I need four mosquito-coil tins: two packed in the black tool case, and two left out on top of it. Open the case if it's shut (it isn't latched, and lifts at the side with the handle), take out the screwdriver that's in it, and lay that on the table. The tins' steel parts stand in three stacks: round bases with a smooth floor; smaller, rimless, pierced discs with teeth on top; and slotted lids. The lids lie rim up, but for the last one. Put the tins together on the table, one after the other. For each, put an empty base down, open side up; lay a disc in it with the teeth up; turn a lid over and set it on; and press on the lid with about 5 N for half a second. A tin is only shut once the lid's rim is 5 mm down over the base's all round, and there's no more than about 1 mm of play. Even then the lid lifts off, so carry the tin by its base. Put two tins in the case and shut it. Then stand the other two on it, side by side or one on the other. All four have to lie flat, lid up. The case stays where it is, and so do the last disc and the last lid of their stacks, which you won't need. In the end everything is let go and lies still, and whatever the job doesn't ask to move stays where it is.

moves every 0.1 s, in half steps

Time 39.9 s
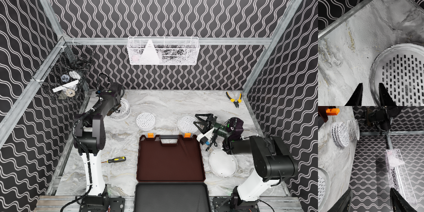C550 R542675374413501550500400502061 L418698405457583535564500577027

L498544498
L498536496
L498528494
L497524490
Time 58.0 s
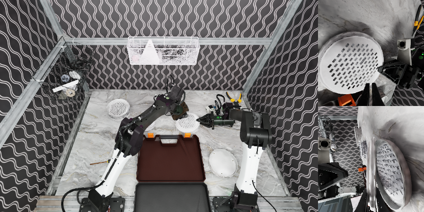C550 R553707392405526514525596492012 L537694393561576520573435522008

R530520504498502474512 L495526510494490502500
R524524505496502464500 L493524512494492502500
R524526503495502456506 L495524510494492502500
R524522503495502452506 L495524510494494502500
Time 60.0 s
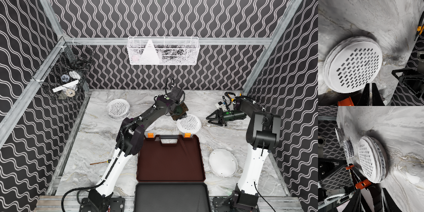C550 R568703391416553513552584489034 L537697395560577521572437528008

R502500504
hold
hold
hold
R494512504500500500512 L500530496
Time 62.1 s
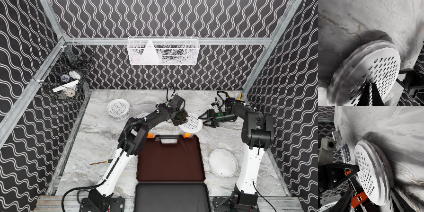C550 R560710394417554515553584490059 L539711396561576522571435526007

R483524491494500502500 L523526491
R483522489494498502500 L517524491496500504500
R481518489494498502500 L512524491494500506500
R483514491494498504500 L505522490494498506500
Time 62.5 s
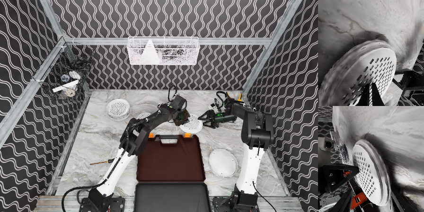C550 R559712394418555515554584490059 L542712396562575522571434526007

R486512493494498504500 L503522488494498506500
R490510495 L501522486494498506500
R492508494 L501522486494500506500
R494508494 L501522486494500504500
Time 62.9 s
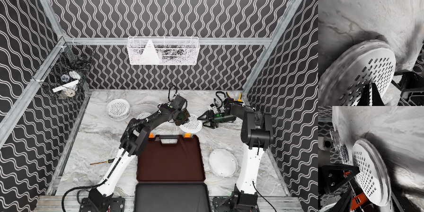C550 R558712394417555514553584489059 L542712396561576523571435526007

R494508494 L501520488494500504500
R496508496 L499520488494500504500
R496504496 L497520488494500504500
R498504496 L497520490494500504500
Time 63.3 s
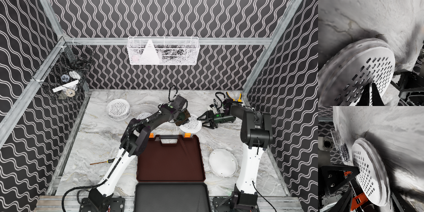C550 R558712394417553514552585489059 L542712396561576523571435526007

R498504498 L497520490494500504500
R498504498 L497520490494500504500
R500504498 L497518490494500504500
R500504498 L497518490496502504500
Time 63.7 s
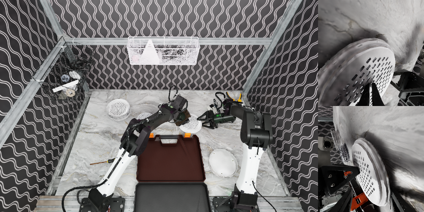C550 R558712394417553514552585489059 L542712396561576523571435527007

R500504498 L497518490
L497518490
R514502495 L497518490
R526498492 L495518490
R528498494499498490500 L497518490
R528496496497498480500 L497518490
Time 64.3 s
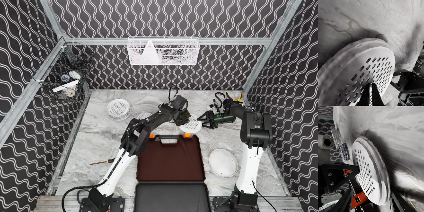C550 R558712393416553512552585490059 L543712396561576523571435527007

R526496498494498472505 L489492489
R524496505498496464505 L483464487
R523496509500496460505 L477428487496504500500
R525496509500496458500 L471392488498508498500
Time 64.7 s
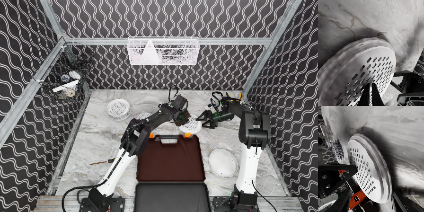C550 R557712392422563506562578489065 L542712394559578520573438528007

R527494510501496456500 L458386497503520486519
R527492510501498456500 L448380507512532471519
R529490512502498458500 L439384520517542457529
R531488514502500458500 L434392530523546449519
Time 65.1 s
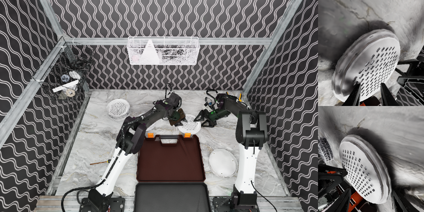C550 R555713392434575501574566492065 L533709392565576507573436524039

R533486516502502468500 L442394536527550444528
R537490514503504476500 L450404527527552442519
R537492512503506484500 L463434518525546448519
R537492512503508488500 L477466513521542455509
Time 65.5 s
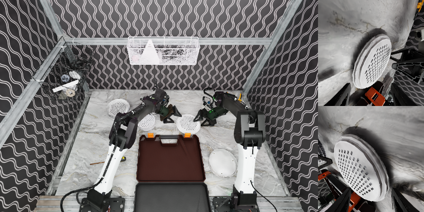C550 R555712392439580500579560493065 L524706395577563498563423511066

R533488514505508490500 L492472508520530465505
R533488516505508490500 L502460508518522471500
R529486514506506492500 L507434512521514475500
R521484513506504496500 L505434516519510479500
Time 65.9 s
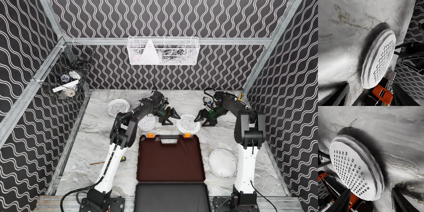C550 R557713392442582500581557492065 L522710394582557490558418506070

R517484511506504498500 L505438518519506481500
R508486508 L503438518519506483500
R502488504 L503442520517504485500
R498486502 L501448520515502487500
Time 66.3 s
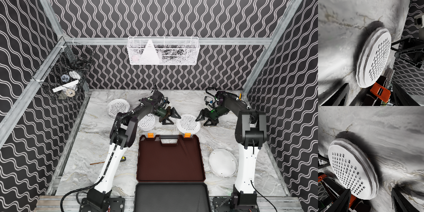C550 R559713393444583501582556490065 L523708394584553489554416502070

R496486502 L499454518514500491500
R496486502 L499464512510500495500
R496490502 L500470506506500498500
R498494502 L502474502
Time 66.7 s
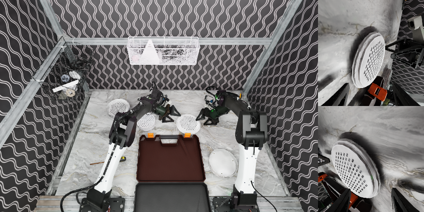C550 R559711393444583502582556491065 L523705396585551491551414498070

L502480500
L500492498
L500502496
L500510496
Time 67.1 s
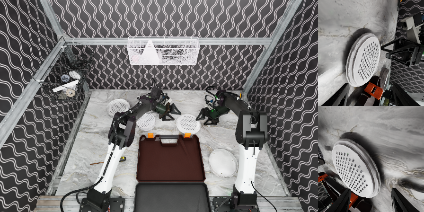C550 R559711393444583503582556491065 L523702397586550492550414496070

L500510496
L500510496
L500508498
L500508498
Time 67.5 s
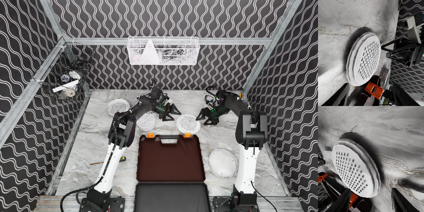C550 R559711393444583503582556491065 L523702397586551491550414497070

L500508498
L500508500
L502506500
L500506500
L500506500
R482506497 L502518496
R465510492 L506530494
R465520492 L506538492
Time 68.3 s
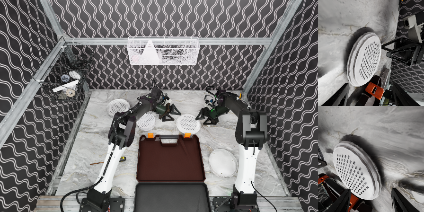C550 R558712394444582504582557491065 L523703396586551491550414497070

R467526486 L504544492
R479518491 L506540496
R492510494 L508534498
R494506494 L518526499
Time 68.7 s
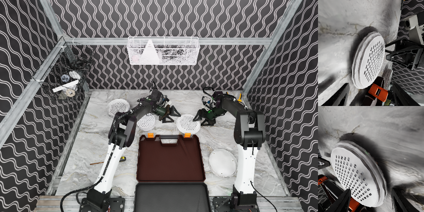C550 R555714393443582504582557492065 L523706396586550492550413496070

R495506490 L526526496
R495508488 L532528494
R495508488 L534528496
R495506488 L534530500
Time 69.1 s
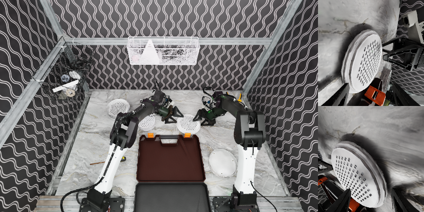C550 R555714394443582505582557492065 L528705394586549491549413496070

R495506488 L532530504498496504500
R495506490 L530534506498494504500
R497506490 L532538506498494504500
R498506492 L522538507496496504500
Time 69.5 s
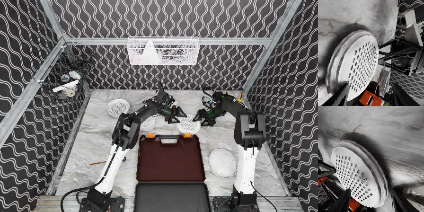C550 R555714393443582504582557492065 L533704394587549491549413496070

R500506494 L515538509498496504500
R500506494 L505536510498496504500
R500506494 L500538508496496506500
R500506496 L500536508496496504500
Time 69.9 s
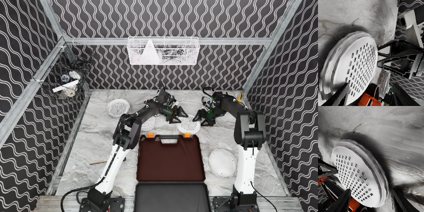C550 R555714393443582504582557492065 L534704394587549491549413495070

R500506496 L500536506496496504500
R502506498 L498536502496496504500
R502504498 L498532502496496506500
R502504498 L496532498496498506500
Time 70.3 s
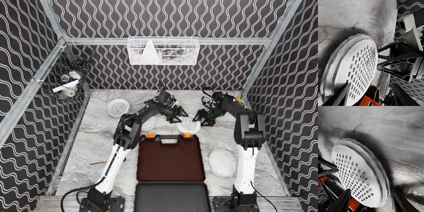C550 R555714393443582504582557492065 L534705395587549492548413495070

R502504498 L496532496496498506500
R502504498 L496530496494498506500
R502504498 L496530494494498506500
R502504498 L494528494494498506500
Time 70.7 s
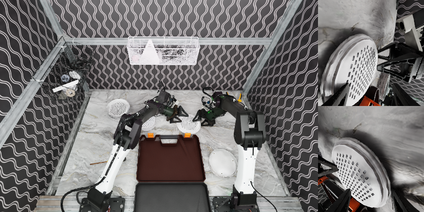C550 R555714393443582504582557492065 L535705396587548493548412495070

R502504498 L494528494494498506500
R502504498 L494528494494498506500
R502504498 L494528494494498506500
R502504498 L494528494494500506500
R500504498 L494528492494500506500
R502504498 L494528492494500506500
R502504498 L494528492494498506500
R502504498 L494528492494498506500
L494528492494498506500
L494528492494500506500
L494528492494500506500
L494528492494500506500
R502500498500500506500 L496528492494500506500
R502500498501500514500 L498528492494500506500
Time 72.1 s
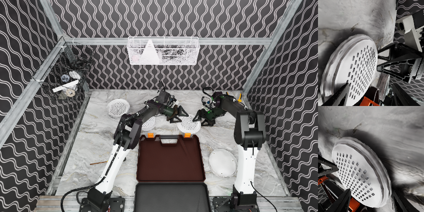C550 R555714393443582504581558492065 L535705396588548493548412495070

R506498498501500520500 L500528492494500506500
R506496500502500526500 L502528492494500506500
R508496500502500528500 L504528492494498508500
R508496502502500530500 L505528490494498508500
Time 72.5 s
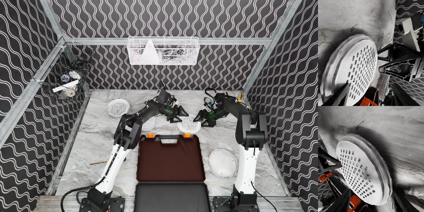C550 R555713392435576504576565492065 L535705396588547493547412495070

R506494504502500530500 L507528490494498508500
R504494508504500532500 L509528489494498508500
R506494508504500532500 L509528489494500508500
R506494508506500534500 L509528489494500508500
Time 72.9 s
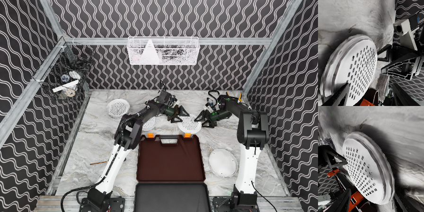C550 R556712391427568504567573492065 L536705396588547493547412494070

R506492508506500534500 L509528489492500508500
R506492508506500534500 L507528488492498508500
R504494508506500526500 L503528486492498508500
R502496508505500518500 L501530486492498508500
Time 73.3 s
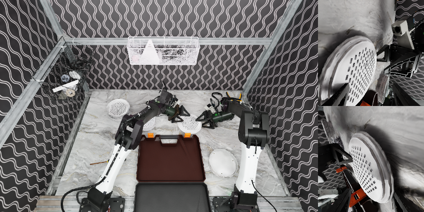C550 R557712391419559505558581492065 L537705397588547493547412494070

R502496508505500512500 L501530486492500508500
R503498510504500508500 L501528486492500508500
R503498510504500508500 L501528486492500508500
R503498510504500508500 L501528486492500508500
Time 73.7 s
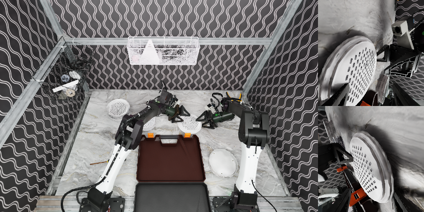C550 R557712391418558505557582492065 L537705397588547493547412495070

R503498510504500508500 L501528486492500508500
R503498510 L501528484492500508500
R500498508 L501528486492500508500
R500500508 L501528486492500508500
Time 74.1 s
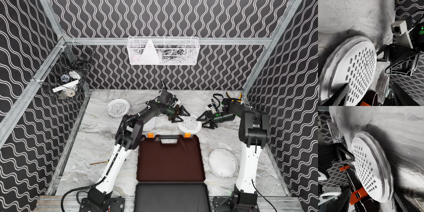C550 R557712391416554505554584492065 L537705397588547493547412494070

R500500506 L501528486492500508500
R500500506 L501528484492500508500
R500500506 L501528486492500508500
R500500506 L501528486492500508500
R500500506 L501528484492500508500
R500500506 L501528484492500508500
R510496503 L501510484492500508500
R520490503 L501490484492500508500
R520492503501500488500 L497472486492500508500
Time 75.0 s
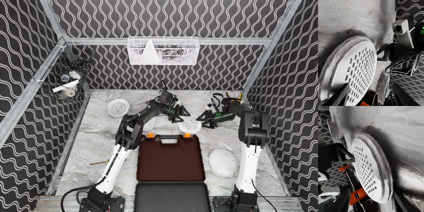C550 R557712392417555505555584495065 L538705396587549494549413495070

R516492499497502480500 L493454486492500506500
R512494497494502472500 L467456492494502504500
R512494495492504466500 L446456499
R508494496494504460500 L432460500
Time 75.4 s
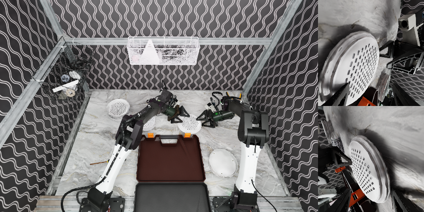C550 R558712393420559505559580494065 L536705395585552492552415498070

R510494495494504458500 L414462505
R510494497495504456500 L424476505
R510494497494506458500 L446492501
R508494498496506460500 L472504496
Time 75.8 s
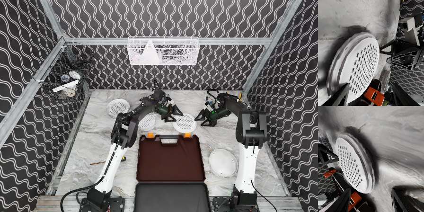C550 R556713393432573502573568494065 L527705397587549491549413498070

R504494500496506464500 L487518491
R504502500498506474500 L491524490
R504508498499506482500 L494532492
R508506496497506488500 L492532492498498508500
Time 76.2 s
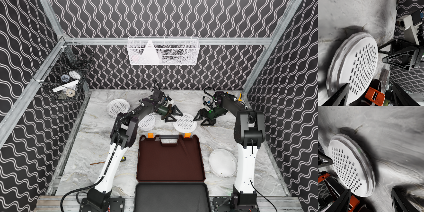C550 R556714394439580502579561493065 L527705397588546491546411495070

R508506496499506490500 L488532493497496510500
R508506496499506490500 L486532493497496510500
R508506496499504490500 L486532493495496512500
R508506496499504490500 L484532493495494512500
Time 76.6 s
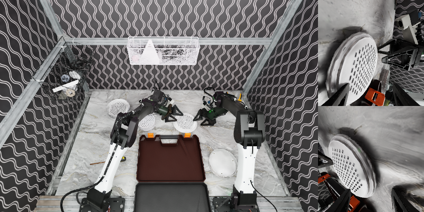C550 R556714394440580502579560493066 L527705397589545491545411494070

R508504496500504492500 L484532493495494512500
R508506494500504492500 L484532493495494512500
R508506496500504492500 L484532493493494514500
R508504496500504492500 L484532493493494514500
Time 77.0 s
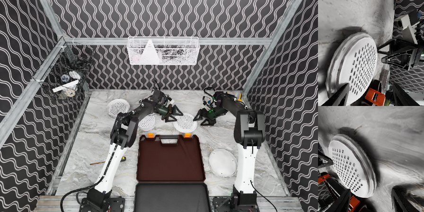C550 R556714394440580502579560493066 L527705397589545491544411493070

R506490496500504492500 L486518495493494514500
R506476496500504492500 L488504495493494514500
R496476498500504492500 L490490497493494514500
R486476501500504492500 L492476498493494514500
R478478503500504494500 L494464500493496510500
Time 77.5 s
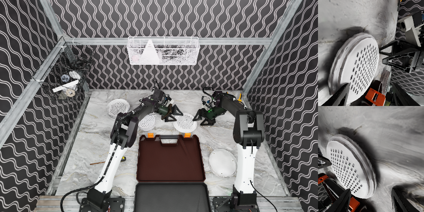C550 R555714394442582502581558493066 L527705398587550492549413496070

R470478506 L500450500496498506500
R478478505 L502450498
R490480505 L504452496
R500484502498506500500 L506454496
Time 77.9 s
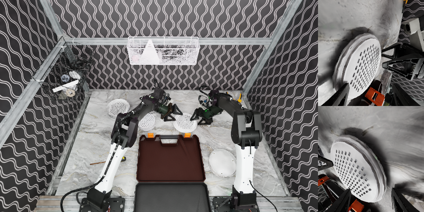C550 R551713394443582502582557494066 L526705398584553492553416499070

R502484502498506500500 L506454496502502494500
R502484500498506500500 L490458499504502494500
R502482500498506500500 L474462500504504494500
R502484500 L458466500506504494500
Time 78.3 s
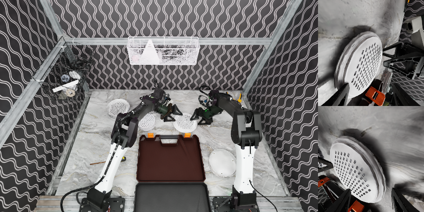C550 R551713395444583502582556492066 L525705397584554492554416500070

R502484500 L448470499506504494500
R502484498 L450482499506502494500
R502486498 L458494500
R502486500 L474484500506502498500
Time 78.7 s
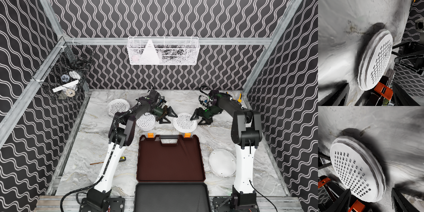C550 R551713394444583502582556490066 L518710397583554490555416503070

R500486500 L494458504514504493500
R500486502 L500452506514504493500
R500486502 L498452506512504493500
R500488502 L498450506512504493500
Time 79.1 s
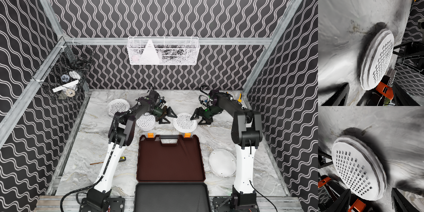C550 R551712394444583502582556491066 L518710397583554490555416502070

R500494502 L500450506512504493500
L500452506512502493500
L500456506510502493500
L500458504508500494500
